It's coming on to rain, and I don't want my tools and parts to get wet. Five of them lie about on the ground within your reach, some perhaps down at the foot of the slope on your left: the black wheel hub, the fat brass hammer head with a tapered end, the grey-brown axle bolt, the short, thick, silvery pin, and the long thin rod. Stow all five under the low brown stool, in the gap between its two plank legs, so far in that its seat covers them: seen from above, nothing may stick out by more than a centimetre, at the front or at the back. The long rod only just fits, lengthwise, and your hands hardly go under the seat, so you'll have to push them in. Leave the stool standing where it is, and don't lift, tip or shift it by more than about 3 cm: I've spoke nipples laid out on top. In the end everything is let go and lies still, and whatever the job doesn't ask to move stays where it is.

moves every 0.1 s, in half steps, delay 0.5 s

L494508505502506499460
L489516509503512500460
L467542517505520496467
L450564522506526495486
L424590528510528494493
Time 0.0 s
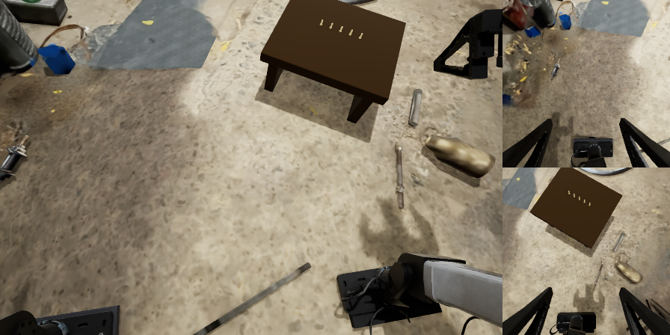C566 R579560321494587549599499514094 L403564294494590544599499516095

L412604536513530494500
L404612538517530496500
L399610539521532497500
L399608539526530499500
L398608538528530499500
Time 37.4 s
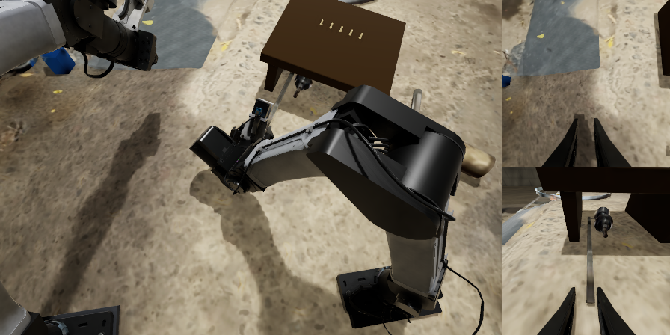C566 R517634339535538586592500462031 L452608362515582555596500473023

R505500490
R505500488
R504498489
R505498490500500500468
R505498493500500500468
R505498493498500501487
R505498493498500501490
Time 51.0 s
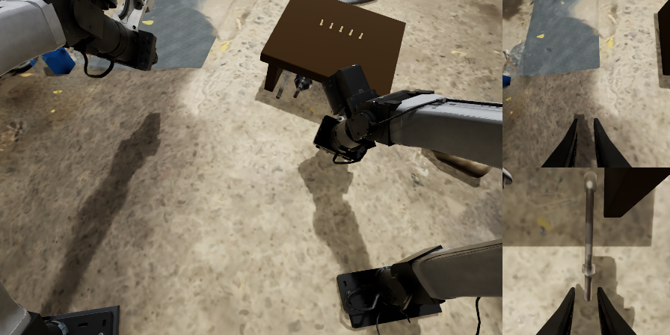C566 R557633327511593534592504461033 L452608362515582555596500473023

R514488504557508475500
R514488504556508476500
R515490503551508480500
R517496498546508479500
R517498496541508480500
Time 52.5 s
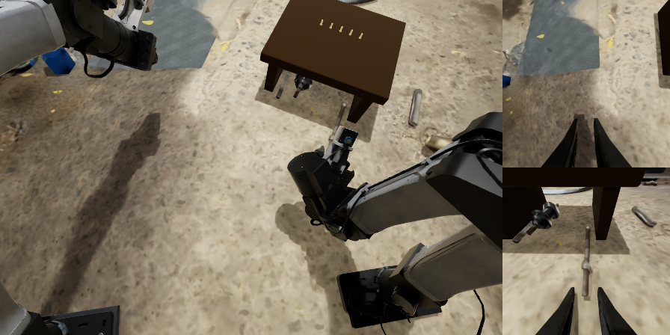C566 R556634324532541585593503464033 L452608362515582555596500473023

R523512480495502485500
R520512483495502488500
R511506491496502493500
R505502496
hold
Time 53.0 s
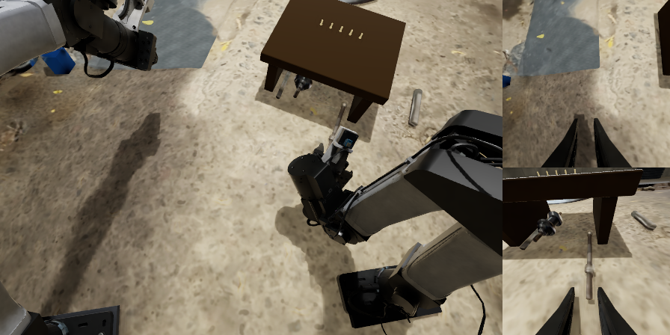C566 R556633325532537587593506463033 L452608362515582555596500473023

hold
hold
hold
hold
R497498503
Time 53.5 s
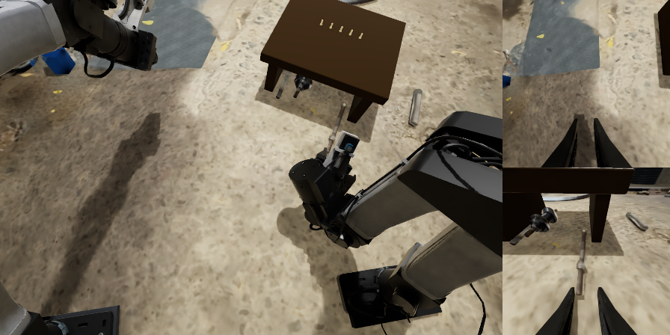C566 R559634322535536586593500462033 L452608362515582555596500473023

R497496503
R497496503
R497496503
R494496511
R490498519501498502500
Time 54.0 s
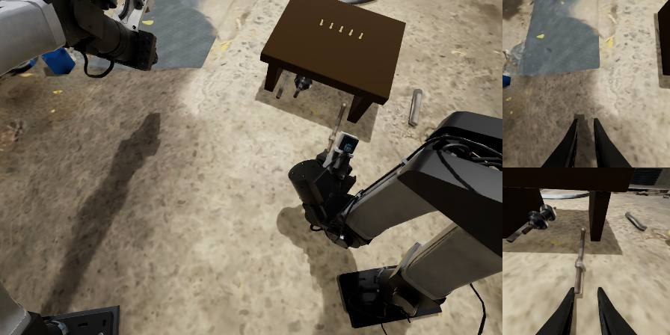C566 R559634322536537586593498462033 L452608362515582555596500473023

R491498521
R494502518501498502500
R499506511499498498466
R498508507497498500466
R497506505497496500486
R497506505497498500491
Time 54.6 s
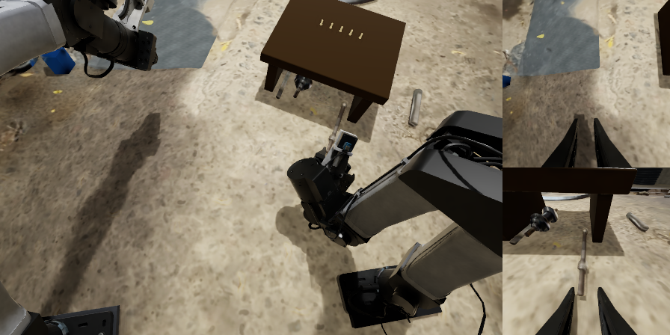C566 R558633323535536586593500462033 L452608362515582555596500473023

R497506505497498500491
R497506505497498500491
R497506508496494498491
R496506511495492497491
R505504527495490497491
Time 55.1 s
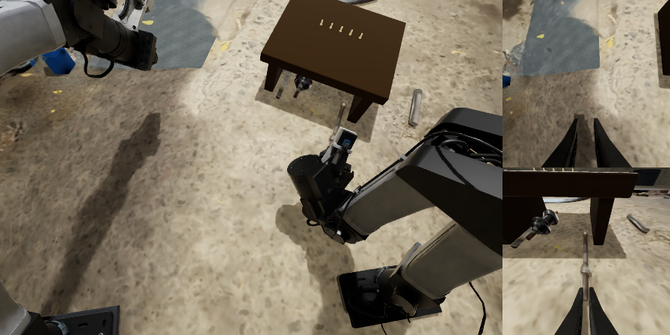C566 R558633324536536586592500462010 L452608362515582555596500473023

R514502541496490498491
R520502554499494498491
R521504558499494498491
R517504559499494498491
R517506559499492498491
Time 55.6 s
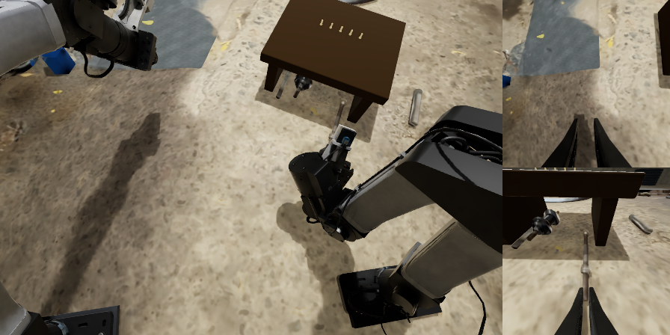C566 R558633326535536587593500463010 L452608362515582555596500473023

R516508558499494498491
R517508557
R515508548497496500491
R514510538
R508510525497496500491
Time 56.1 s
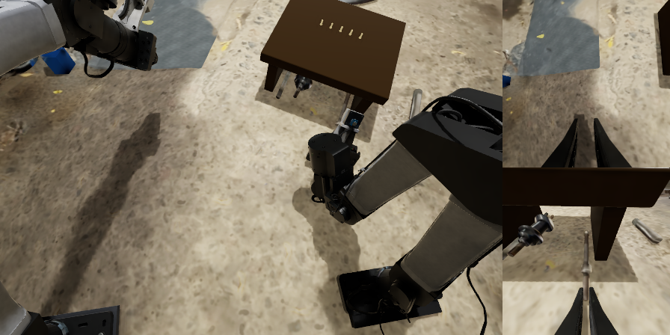C566 R563633337535536586593500462010 L452608362515582555596500473023

R506510516499498498491
R501510507
R500508503
R500508500
R499508498
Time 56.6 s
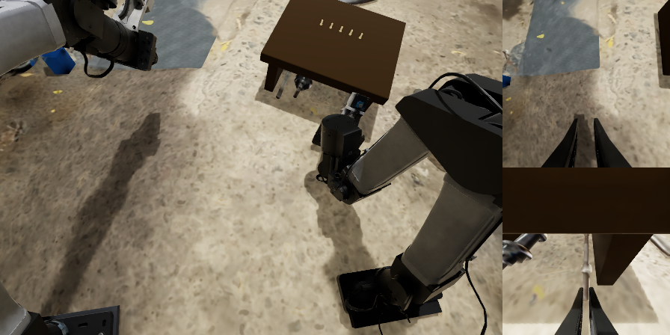C566 R568633348535536587592501462010 L452608362515582555596500473023

R499508498
R499508498
R499508498
R499508498
R499508498
R500508497
R500508497
R500508497
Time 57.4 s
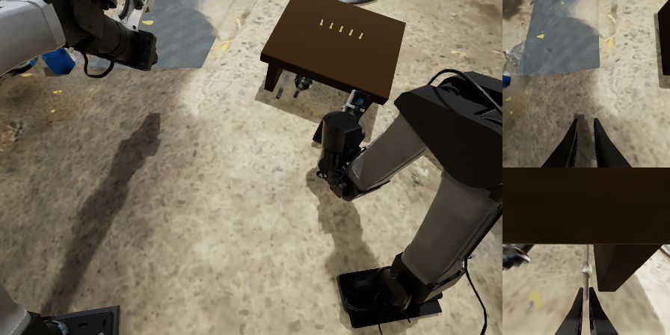C566 R568633349535535587592501462010 L452608362515582555596500473023

R500508497
R500506497497500500514
R500506497497500500510
R497506484493502504508
R495500473492504507500
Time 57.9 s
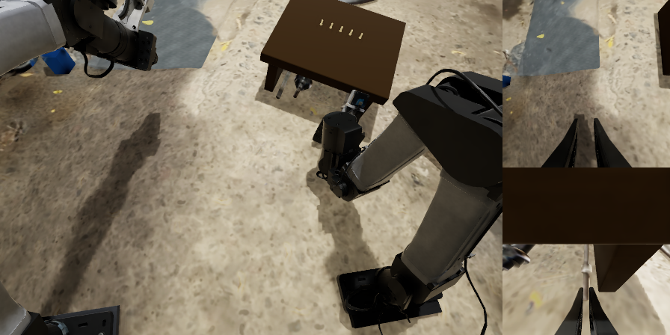C566 R568633349535535587593501462010 L452608362515582555596500473023

R494492447481498508500
R496486425472492508500
R520472419467490507532
R542462429467490507532
R569460446467490507518
R590466451463490506500
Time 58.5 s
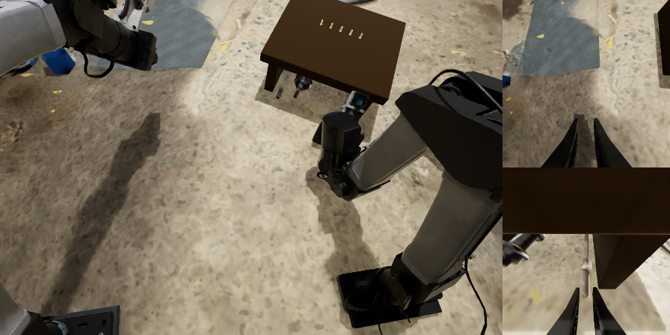C566 R568635347534540585593500462020 L452608362515582555596500473023

R605468468457490505500
R610464487455488509500
R614450528459490514500
R612446551463492516500
R600464570467492517500
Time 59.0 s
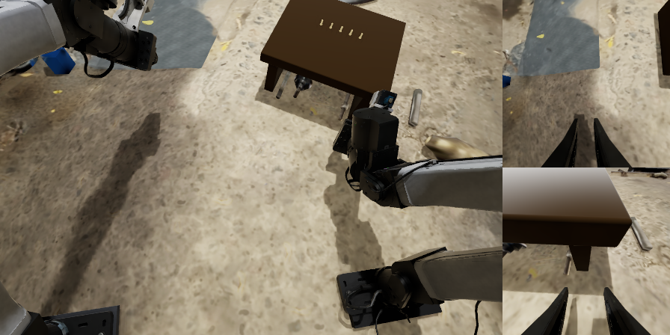C566 R579625336529557577594499465051 L452608362515582555596500473023

R591484578470494518500
R566512567481496514500
R547528557491496508500
R520528536
R511516528503498497500
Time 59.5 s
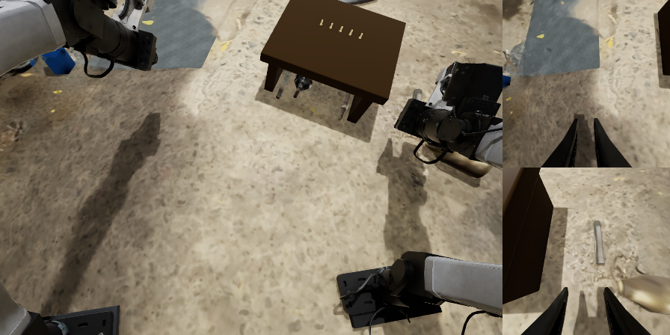C566 R608617342527576558592498460051 L452608362515582555596500473023

R505488527509498495500
R508472530513498494500
R510464531515500493500
R509466529515500493500
R508468528515500493500
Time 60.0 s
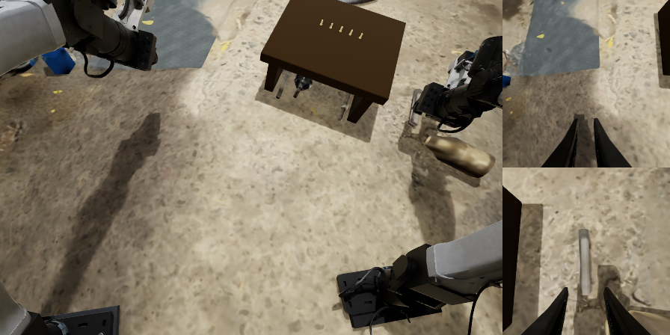C566 R618626350520586547592500460051 L452608362515582555596500473023

R507468526515500493500
R507470523513500494500
R507474518510500494500
R505480512507500496500
R502486506
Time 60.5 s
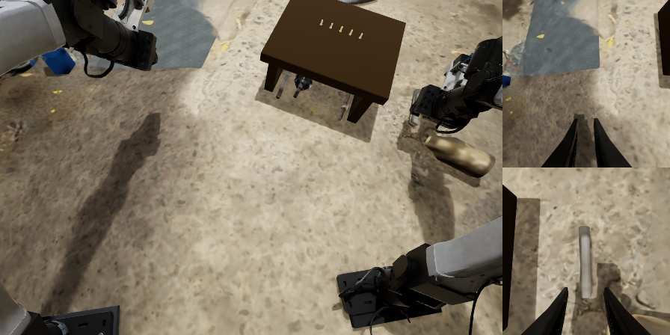C566 R618627351520586546592500460051 L452608362515582555596500473023

R500488503
R498490501
R498492501
R499494498
hold
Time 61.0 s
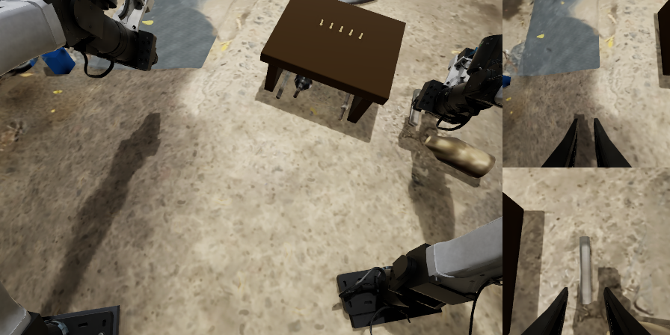C566 R619625353521584550592500460051 L452608362515582555596500473023

hold
hold
R499504498
R499504498
R499504498
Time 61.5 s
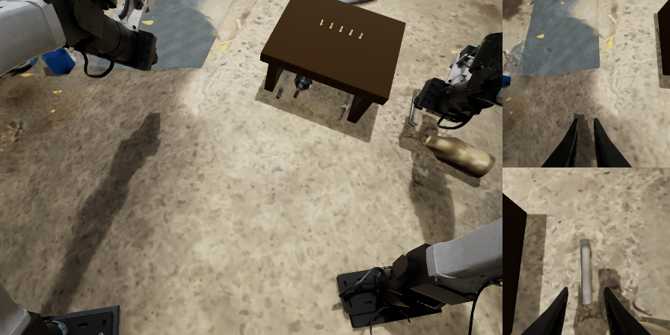C566 R619623354522583551592500460051 L452608362515582555596500473023

R500504497
R500504497
R500504497
R500504497
R501512504500498500500
R502522511500494500500
R507538518500494500500
R512556524
R514566525
R511560525
R510540523
R508526522
R507516518504498502460
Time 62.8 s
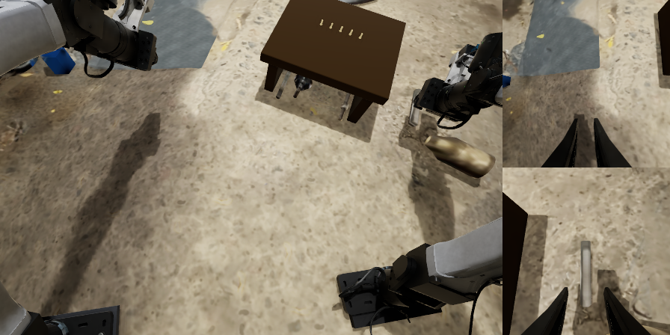C566 R620625355522583552593499462051 L452608362515582555596500473023

R505514512503498503460
R504514507501500502466
R504514507501500502481
R504516507501500502481
R504516507501500502481
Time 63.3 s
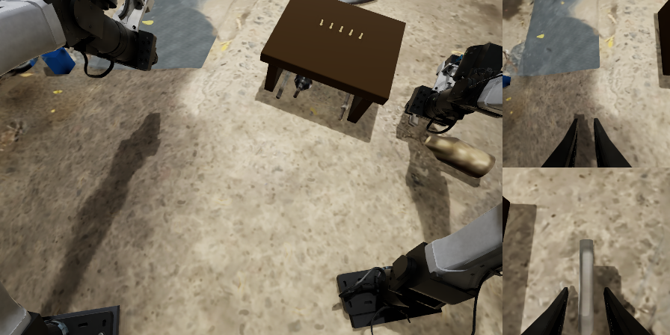C566 R620633357521583551593499463042 L452608362515582555596500473023

R500504503
R497492497498500504490
R491462492
R482434489
R484422490
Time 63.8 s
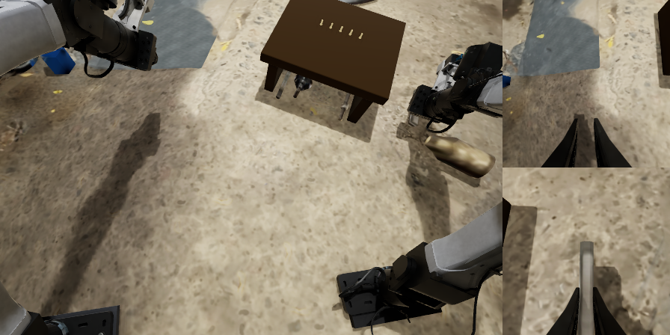C566 R621633358521583552593499463020 L452608362515582555596500473023

R486414493504500499490
R490424503509502498490
R491442505509502498490
R494458502507502499490
R497462503507502499490
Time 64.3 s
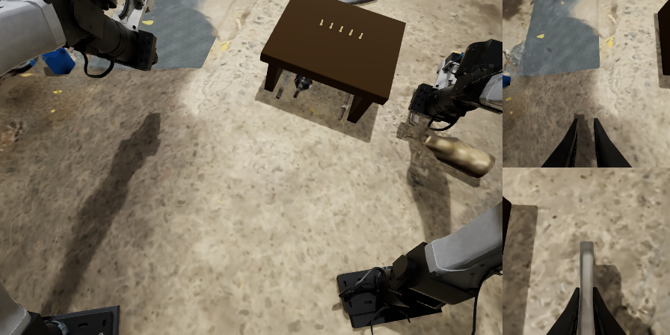C566 R620632357520585549593499464020 L452608362515582555596500473023

R498460504509502498490
R500462506509502498490
R501470507509502498490
R500484506
hold
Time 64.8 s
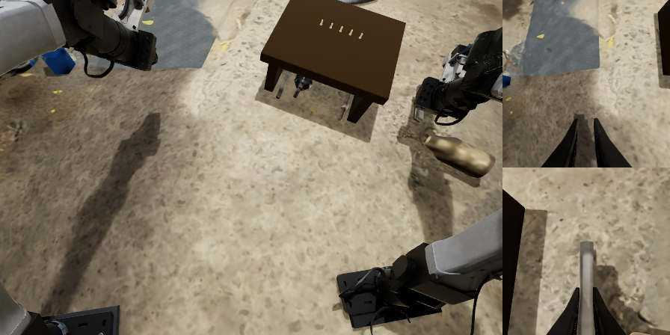C566 R619626356519585548593499464020 L452608362515582555596500473023

hold
hold
hold
hold
R496494493499504498490
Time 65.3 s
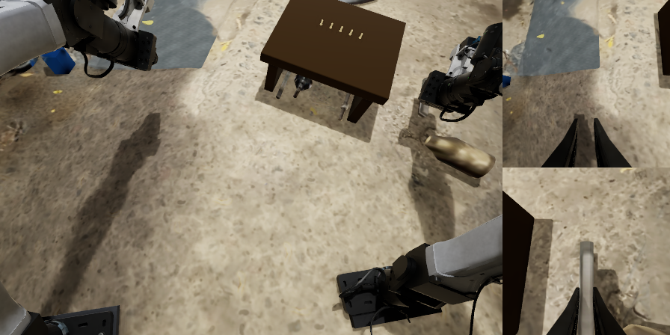C566 R619621357520583552593500463020 L452608362515582555596500473023

R490488485497508497490
R467466462499514496490
R446448441499518493490
R425436416499520493490
R416436406498522494490
R412450401498522494490
R413462398495522494490
R415480401493520495490
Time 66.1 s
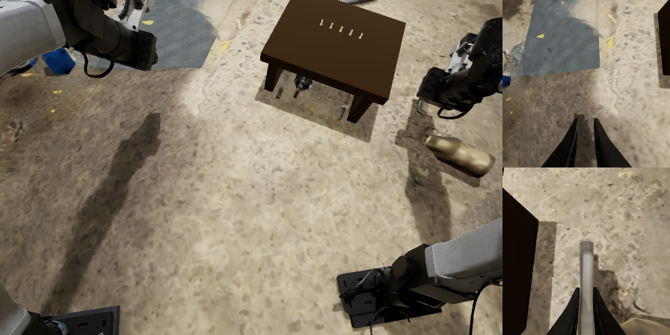C566 R615617356523582553592499461020 L452608362515582555596500473023

R420492408495518497490
R424508415495518497490
R425518419495516497490
R422532430493512498490
R422542437494510500490
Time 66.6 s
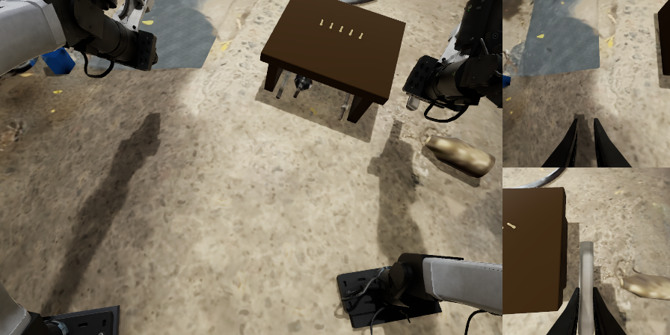C566 R590597342528576559590501457020 L452608362515582555596500473023

R423558447493510498490
R424568455490508498490
R422590467487508498490
R421608476485506495490
R426624490484504493490
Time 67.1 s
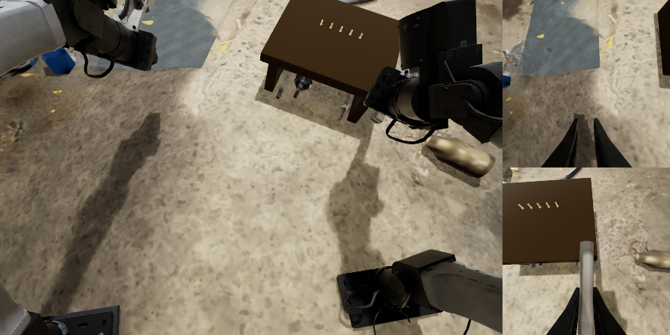C566 R569594331523575561591505459020 L452608362515582555596500473023

R429628503485502492490
R454614521488502492490
R472600529489502491490
R495562534495504491490
R507534533499504493490
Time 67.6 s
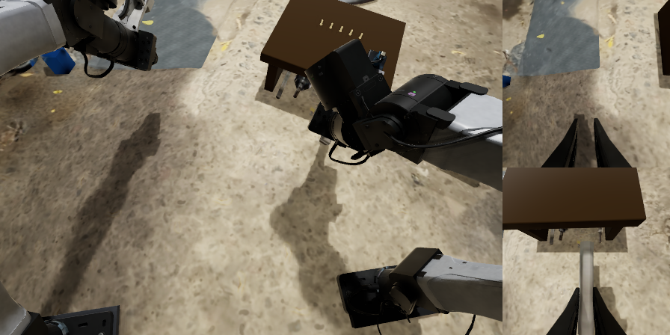C566 R546606325516580558593507463020 L452608362515582555596500473023

R517516525500504494490
R520512514498504491490
R518516503495500488490
R517520496494500487490
R520522493494500487490
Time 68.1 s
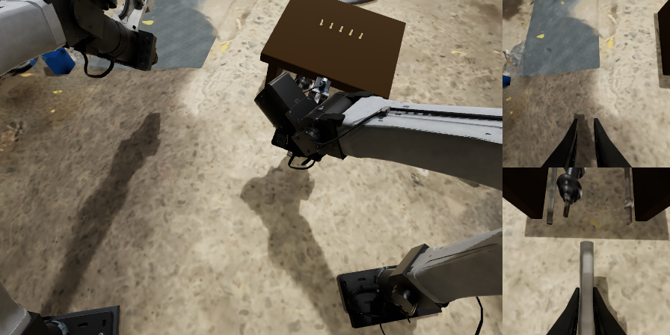C566 R536625328517584552593503464020 L452608362515582555596500473023

R520522493493500485490
R520520493494500487490
R519512494495500488490
R516504497498500491490
R513502497
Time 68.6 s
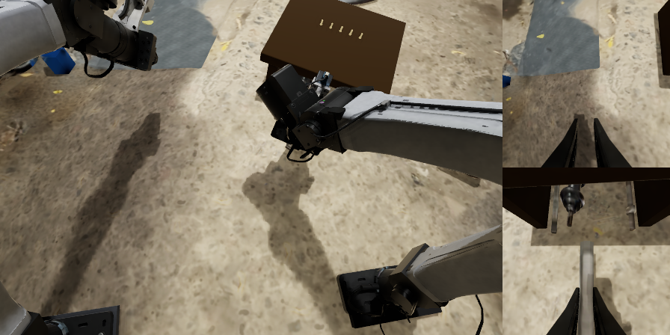C566 R535624331516583554592506462020 L452608362515582555596500473023

R509500498
R506502498
R504502499
hold
hold
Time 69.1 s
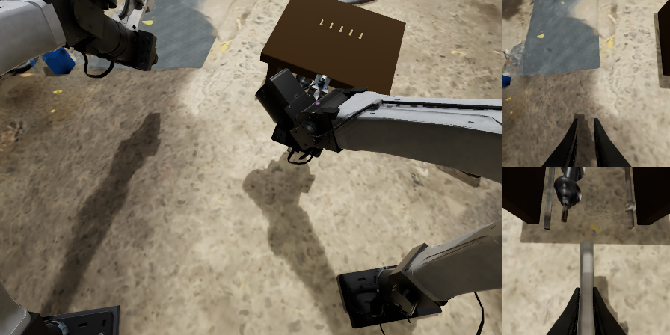C566 R537627330519584551593501463020 L452608362515582555596500473023

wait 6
R505502512
R508502525499496498490
R514512541500496500490
R511516556503498503490
R500524552504498507490
R490528543505498509490
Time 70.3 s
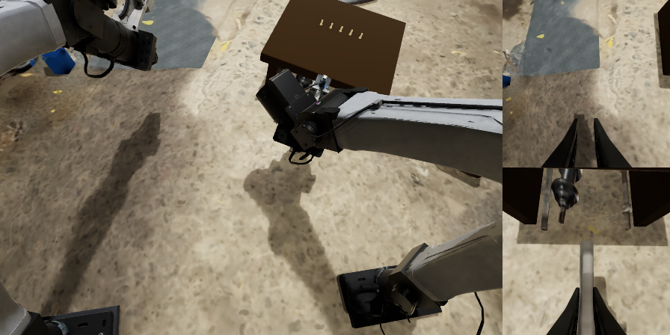C566 R538627331521583551593499463020 L452608362515582555596500473023

R479522531506496510490
R476518524506496510490
R477516517503496510525
R481516511501496510525
R487506509510500505521
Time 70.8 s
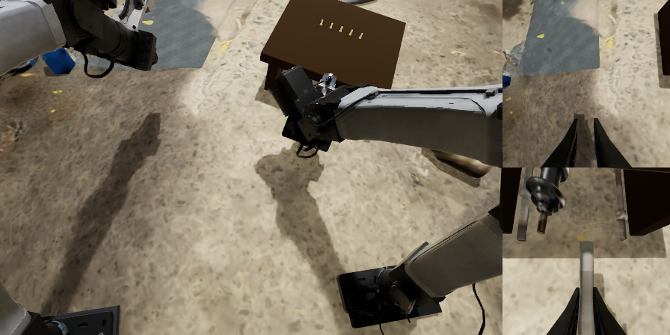C566 R545633337526583549592494461020 L452608362515582555596500473023

R494494502520504499500
R492488491533504490500
R487480482548504485500
R479474479556502486500
R476468481562504489500
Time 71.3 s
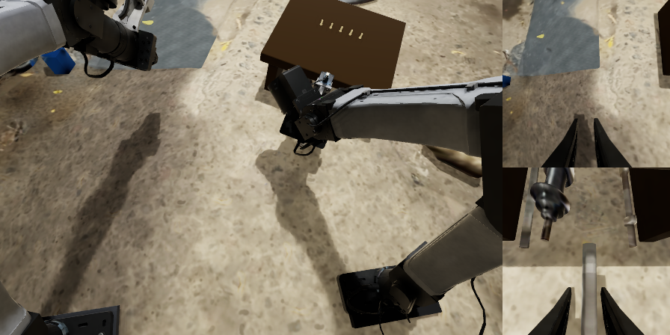C566 R544633340524581553592498461043 L452608362515582555596500473023

R477470483559504492500
R477474486557504493500
R480488486550504494500
R483498483543502495500
R481500487533500501500
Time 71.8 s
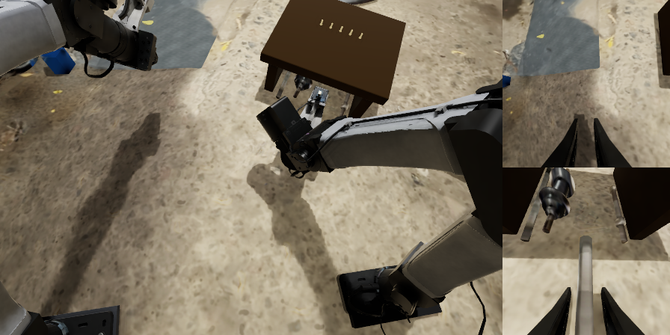C566 R544634335533566567592493462043 L452608362515582555596500473023

R481502490522498505500
R483498499514498507500
R489500499507498505500
R492502499
R495504497
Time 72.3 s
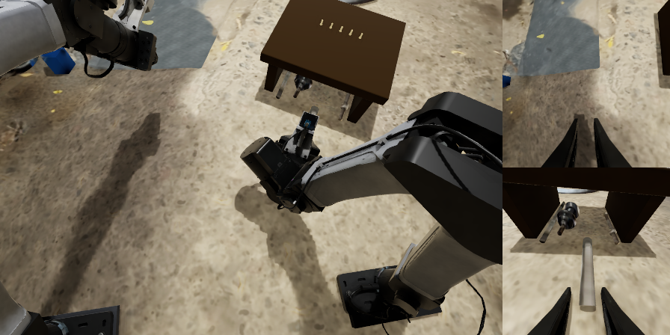C566 R540634330537539584592495462043 L452608362515582555596500473023

R493506495
R493508495
R495508494
R496506495
R499504498
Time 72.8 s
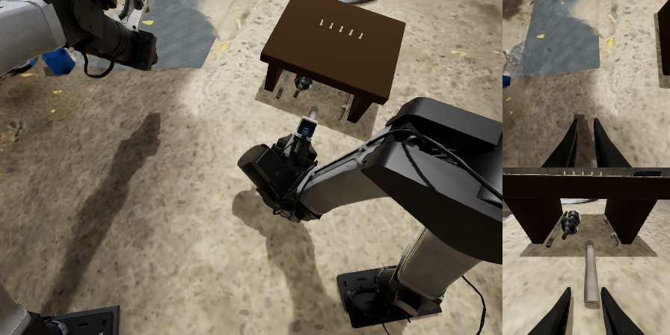C566 R539633330536534587592500461043 L452608362515582555596500473023

hold
hold
hold
hold
hold
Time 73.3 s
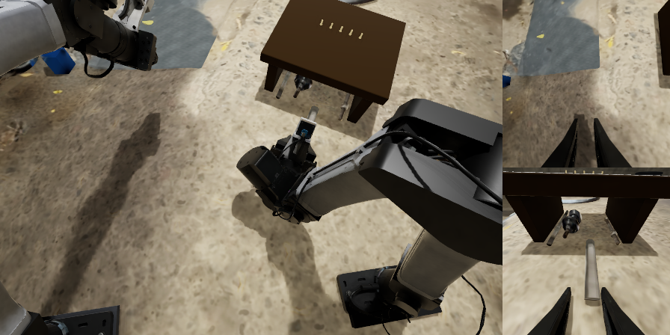C566 R539633330536534587592500462043 L452608362515582555596500473023

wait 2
R500502500500500500460
R500502500500500500460
R498502501500500500477
R498502501500500500480
R498502501500500500480
R498500501500500500480
R499500508499498498490
R499498517496494495490
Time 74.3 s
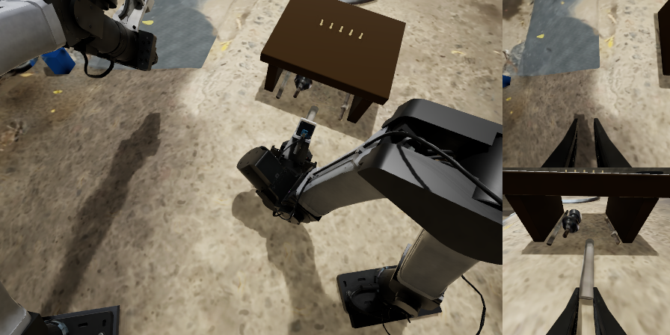C566 R539633329536535587593500462020 L452608362515582555596500473023

R501496538496494495490
R509496556496494498490
R516496571
R518496577500496500490
R518498577
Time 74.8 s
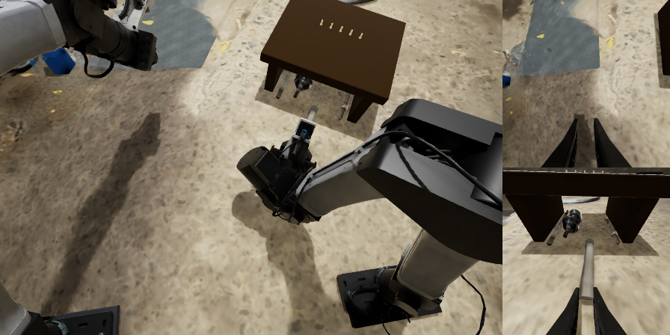C566 R538633330535534587593499463020 L452608362515582555596500473023

R517498575
R520498572500496500490
R523498573
R521498564500498500490
R520498557
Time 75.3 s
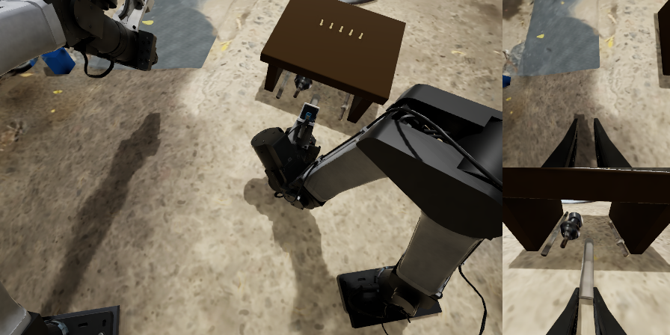C566 R542633340535535587593498463020 L452608362515582555596500473023

R514498541501500502490
R511498528
R507498518
R505498512
R503498510
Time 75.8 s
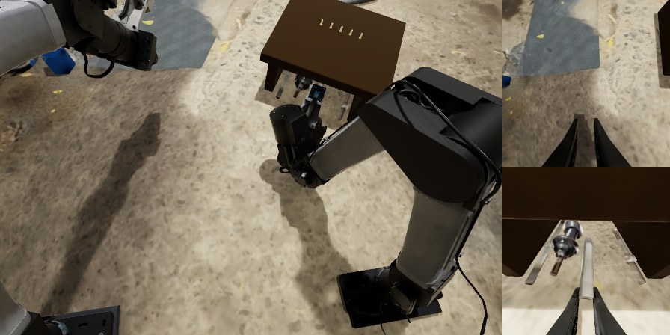C566 R547633353535535587593500463020 L452608362515582555596500473023

R503498510
R503498510
R504498507
R501498504
hold
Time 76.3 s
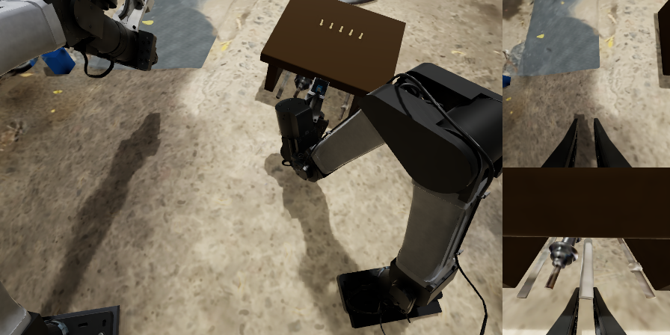C566 R548634357534535587593500463020 L452608362515582555596500473023

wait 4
R500498500502502499514
R500498500502502499511
R498500486497502503509
R494498471495504507500
R491490447484500506500
R490480424473494502500
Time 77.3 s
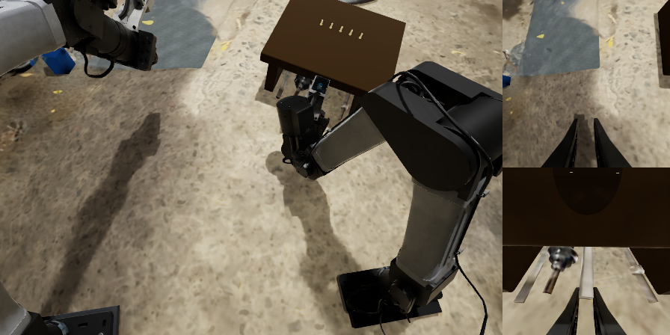C566 R548634358534535587593500463020 L452608362515582555596500473023

R514470415458486494540
R536466419448480489540
R567470421436474481540
R591478419428466475525
R610484416420452468516
